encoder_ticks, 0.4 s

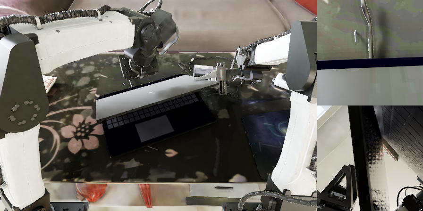R joints -4 124 80 -45 -78 40, 397 -141 96, 6 98 -21, -64 -12 -76, 11. L joints -39 114 99 -58 -28 -54, 393 63 138, 49 21 -84, 33 -94 -4, 38. Camera -81 -12 562, 62 1 -78, 0 -100 -1
2007,3464,2957,1538,1162,2502,11,1600,3346,3171,1384,1727,1436,38

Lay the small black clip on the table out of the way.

2011,3429,2931,1537,1180,2480,0,1611,3341,3111,1483,1705,1440,38
